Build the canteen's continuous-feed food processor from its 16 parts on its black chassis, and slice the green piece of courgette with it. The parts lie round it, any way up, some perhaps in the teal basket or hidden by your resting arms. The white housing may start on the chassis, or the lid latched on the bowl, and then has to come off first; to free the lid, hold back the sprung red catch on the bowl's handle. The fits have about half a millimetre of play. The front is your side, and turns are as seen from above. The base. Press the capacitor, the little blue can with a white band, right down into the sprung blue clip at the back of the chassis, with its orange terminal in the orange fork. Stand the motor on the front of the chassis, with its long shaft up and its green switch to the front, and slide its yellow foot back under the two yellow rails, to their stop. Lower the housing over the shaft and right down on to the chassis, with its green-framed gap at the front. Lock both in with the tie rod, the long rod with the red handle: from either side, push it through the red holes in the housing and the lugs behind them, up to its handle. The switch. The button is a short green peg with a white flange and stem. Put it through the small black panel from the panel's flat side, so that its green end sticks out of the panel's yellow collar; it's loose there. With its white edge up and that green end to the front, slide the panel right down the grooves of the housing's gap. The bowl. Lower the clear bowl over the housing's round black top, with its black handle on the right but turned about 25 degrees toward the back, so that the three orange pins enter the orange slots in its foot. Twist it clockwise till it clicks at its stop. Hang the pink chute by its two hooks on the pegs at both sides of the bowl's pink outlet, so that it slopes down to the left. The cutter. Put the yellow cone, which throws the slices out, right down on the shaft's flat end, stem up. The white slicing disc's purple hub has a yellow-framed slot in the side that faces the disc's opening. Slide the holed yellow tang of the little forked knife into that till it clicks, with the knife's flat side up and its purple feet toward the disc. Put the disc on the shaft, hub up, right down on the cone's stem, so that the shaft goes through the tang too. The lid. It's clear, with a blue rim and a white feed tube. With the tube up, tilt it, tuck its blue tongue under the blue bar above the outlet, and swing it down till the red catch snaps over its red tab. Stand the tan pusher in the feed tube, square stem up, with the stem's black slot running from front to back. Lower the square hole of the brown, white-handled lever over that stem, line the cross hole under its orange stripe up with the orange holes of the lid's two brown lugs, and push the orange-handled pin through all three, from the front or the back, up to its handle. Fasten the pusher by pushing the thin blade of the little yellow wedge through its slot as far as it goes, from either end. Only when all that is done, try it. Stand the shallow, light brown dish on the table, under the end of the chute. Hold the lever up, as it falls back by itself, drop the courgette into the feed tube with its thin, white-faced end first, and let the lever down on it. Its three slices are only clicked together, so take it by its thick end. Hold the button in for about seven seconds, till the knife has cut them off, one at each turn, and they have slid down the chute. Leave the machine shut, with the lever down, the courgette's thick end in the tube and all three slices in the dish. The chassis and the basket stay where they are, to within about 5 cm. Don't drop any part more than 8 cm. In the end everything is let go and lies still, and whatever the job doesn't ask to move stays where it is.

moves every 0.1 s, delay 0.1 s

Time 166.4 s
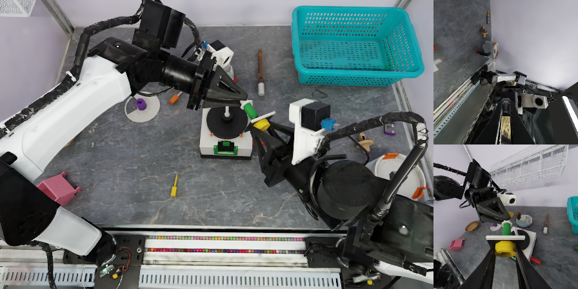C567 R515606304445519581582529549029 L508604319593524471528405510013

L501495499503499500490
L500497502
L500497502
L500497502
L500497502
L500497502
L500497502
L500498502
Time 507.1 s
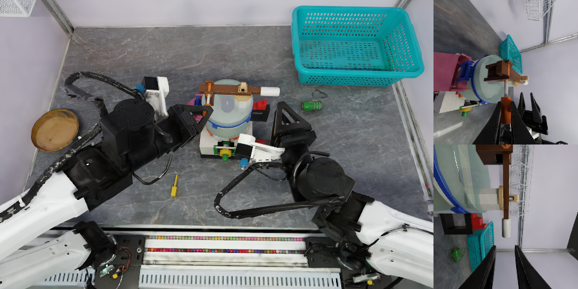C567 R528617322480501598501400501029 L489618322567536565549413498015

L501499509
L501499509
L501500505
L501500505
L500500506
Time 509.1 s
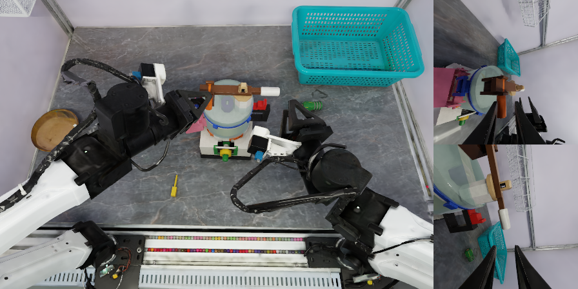C567 R534618323478509597522403514029 L487613327568533566547412495028

R513517496479499520500 L479510464497501519500
R513517495479500520500 L478527459495500527500
R513514494480500520500 L478533456496499529500
R509512494484500516500 L478532468496498524500
R508512494485501515500 L476537472497497523500
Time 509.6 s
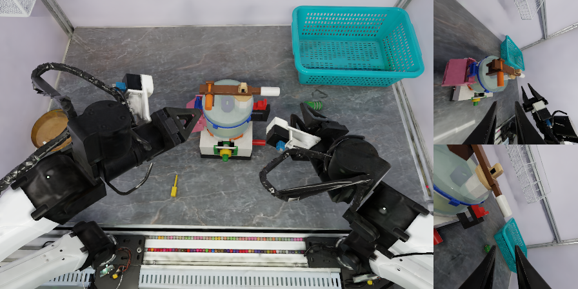C567 R540621322474523594544416532029 L483611313565541565560420490028

R508510494486501514500 L475544472497496524500
R509507495486502514500 L476546469498497523500
R510506495487503514500 L475552468498497524500
R509505494487503515500 L473557472498495525500
R509505494487503515500 L473559472498494525500
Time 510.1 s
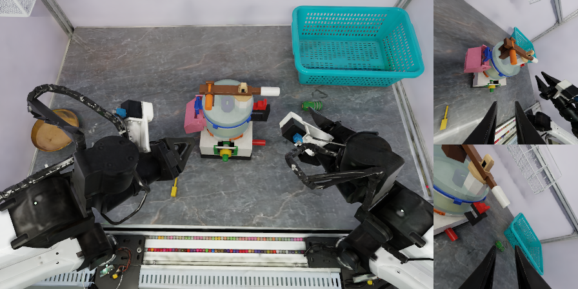C567 R543622320472531591557429542029 L479619302557551564574434487028

R507505495490502511500 L474548481498494520500
R506504495490502511500 L472547484499493519500
R506504494489502512500 L471547483500492519500
R509502494488504514500 L472554477500494522500
R507501495491503512500 L473545483500494519500
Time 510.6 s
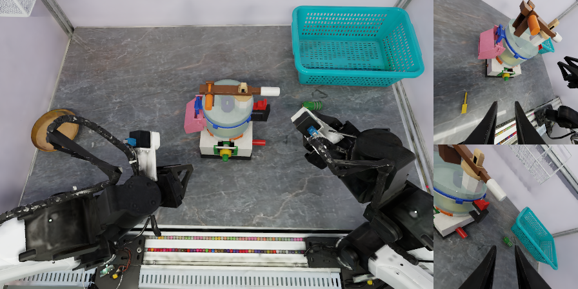C567 R546624319471538588567443547029 L477632292548560564584448485028

R506503494491503512500 L469545488501492520500
R506504494490503512500 L468548488502493521500
R507502493489504514500 L467555483503494524500
R508500493488505515500 L465556485504494527500
R507500492488504515500 L464550490505494526500
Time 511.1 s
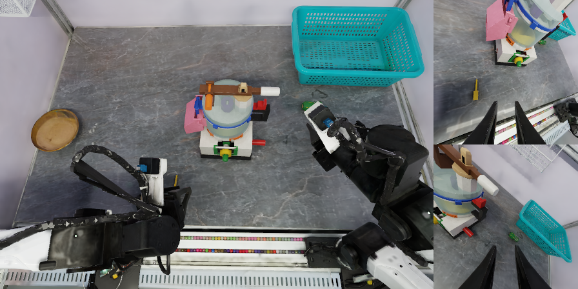C567 R549624317469543585576458549029 L474646284538567563592463484028

R506502492488504514500 L463541496506493523500
R504503493490503511500 L465530499506494518500
R503503492491503511500 L466524503506495518500
R503502493491503511500 L466522505507496519500
R504501494492503510500 L466523505507497520500
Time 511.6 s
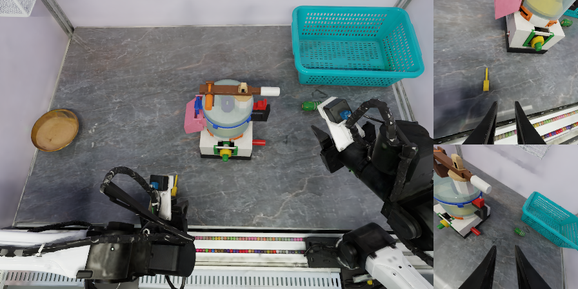C567 R551625315467548581583474549029 L471657280525572564597479486028

R503500495493503509500 L466521505507498519500
R502500495494502508500 L467517505507498518500
R502501495494502507500 L469514506507499517500
R504501494492504510500 L470511506507499515500
R505500493490505513500 L471508506506499513500
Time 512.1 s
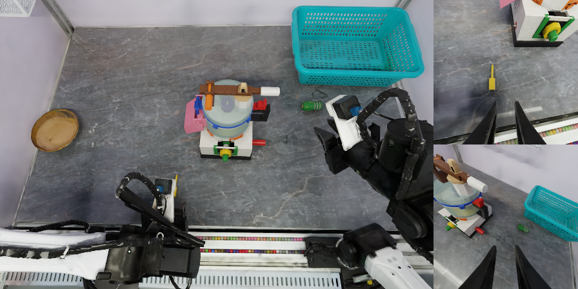C567 R552625314466551579587485547029 L469663279517574565599490486028

R505500492489505513500 L472506506506499512500
R503500493492503510500 L473506506506499511500
R500502494494501507500 L473506506506499511500
R499504496496500504500 L473506506506499511500
R499503497497500503500 L476504505505499510500
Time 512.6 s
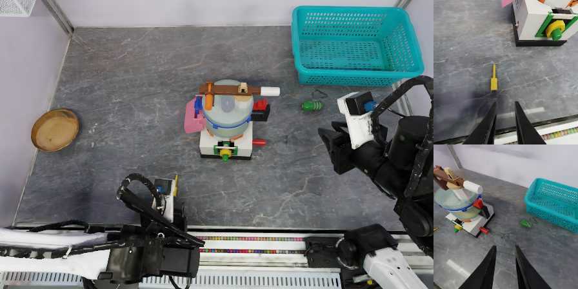C567 R554624313464553577590498544029 L467664280515573566599492486028

R500502498498501502500 L482501504504499508500
R500502498 L487500502503499506500
L491500501501500504500
L495501500
L497501500
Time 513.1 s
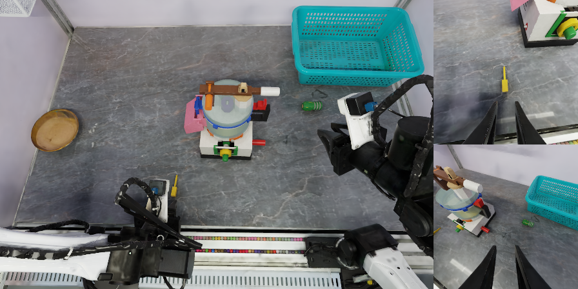C567 R553625312464554576590500543029 L462664281510571570599499487028

hold
hold
hold
hold
hold
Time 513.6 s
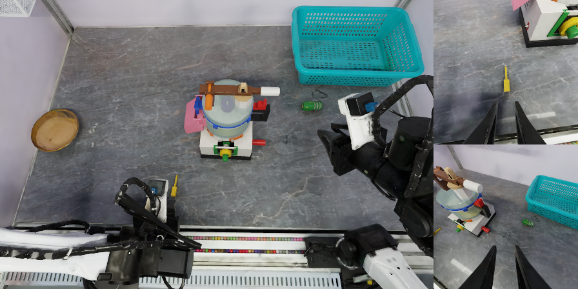C567 R553625312464554576590501543029 L462664281509571570599500487028

hold
L502506507500497500500
L504511513501495500500
L505514516501494500500
L507513514501497499500
L509510511501500497500
L509508509501501497500
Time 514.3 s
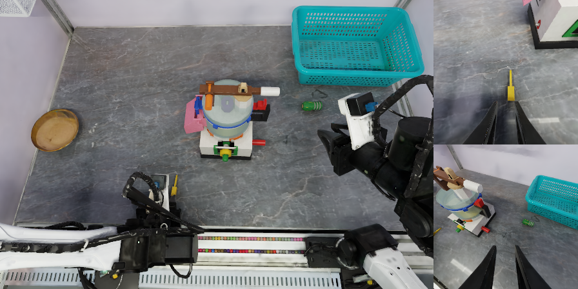C567 R553625312464554576590501543029 L461668285503571570600502493028

L509505506
L509505506
L508505506
L506507507
L505508507
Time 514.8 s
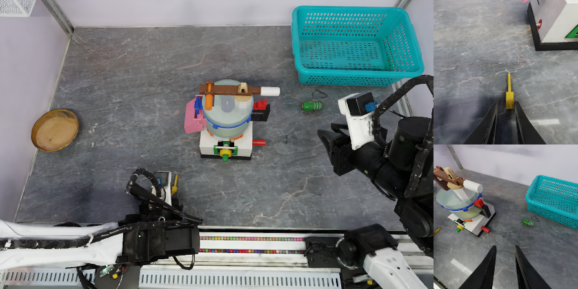C567 R553625312464554576590501543029 L462670288504570571600502493028

L506506506
L507504503
L508502501
L506502500
L505502500
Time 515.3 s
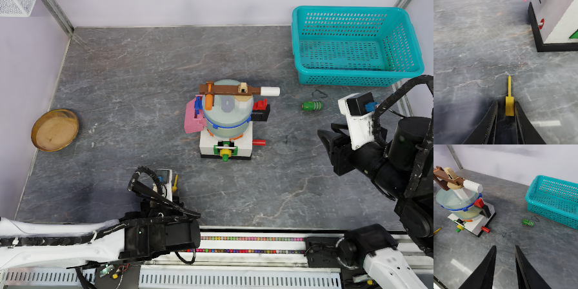C567 R553625312464554576590501543029 L462671290504570571600502493028

L505502500
L504502500
L503502500
L502501499
hold
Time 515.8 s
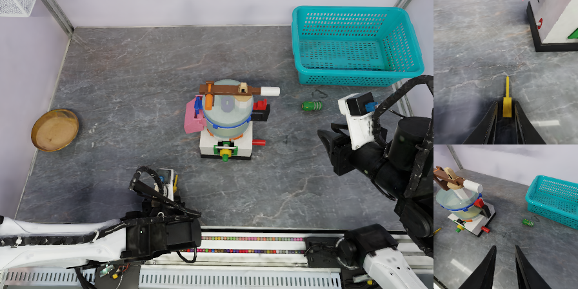C567 R553625312464554576590501543029 L463672290505570571600501492028

hold
hold
L500500500500500500472
L500500500500500500472
L500500500500500500490
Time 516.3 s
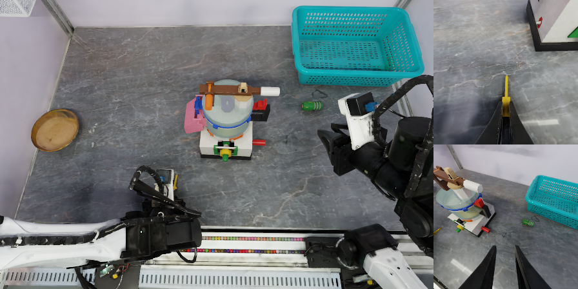C567 R553625312464554576590501543029 L463672290505570571600500492011

L500500500500500500490
L500500500500500500490
L500490500
L500480500
L501470500
L502463501
L500474500
L497486500
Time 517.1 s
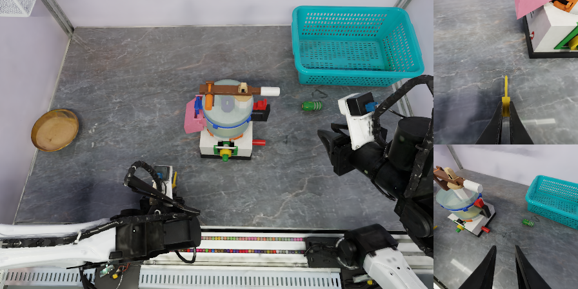C567 R553625312464554576590501543029 L464665290507570571600499492011

L495495499
L498495500
L501494500
L502494501
L503494501
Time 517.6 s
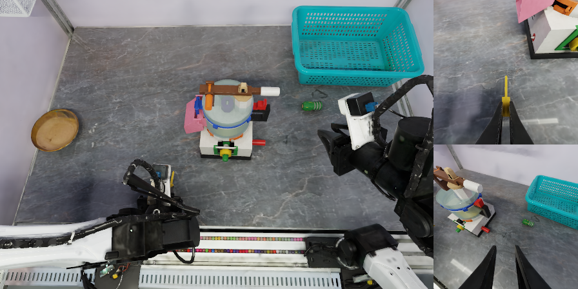C567 R553625312464554576590500543029 L462663290504571571600502492011

L503495501
L502497500
hold
hold
hold
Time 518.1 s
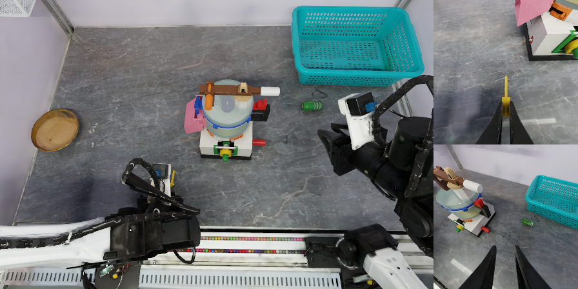C567 R553625312464554576590500543029 L463662290505571571600501493011

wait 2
R499500503504496500500 L504485502501500499490
R497499505508493500500 L508471504501500497490
R495499506511490500500 L510462505501500496490
R491495507513487500500 L513462507
R489492508515486500500 L513467508500500501490
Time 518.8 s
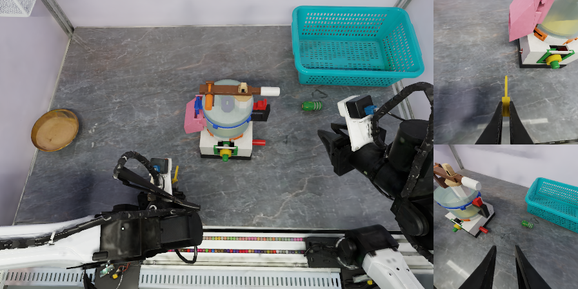C567 R554627313462551577589498546029 L467652291510569572600493493011

R488491508516486500500 L516470510500501503490
R489491505512488500500 L510483506499502504490
R489490505513488500500 L513485508500501505490
R490490506513488500500 L517483509501501505490
R490495507514487500500 L524476513502500504490
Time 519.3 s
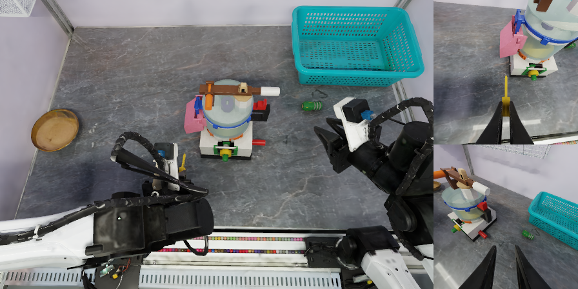C567 R552626316453540578583489555029 L474640294511568572599491494011

R491495505510489500500 L517482510502500503490
R490495505511488500500 L517483512503500504490
R490494506512488500500 L518483514504499506490
R490498507513487500500 L526477518505499506490
R491497505510489500500 L518483515505499505490
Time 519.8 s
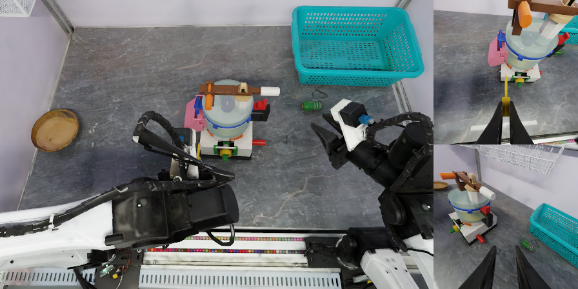C567 R550626319445531577576481562029 L484631298510568573599491495011

R491495504512489500500 L516483516506498506490
R491493504513488500500 L517483519506498507490
R491497505514487500500 L525477523507497507490
R492497504510489500500 L517484518506498506490
R492496503512489500500 L516486519505499507490
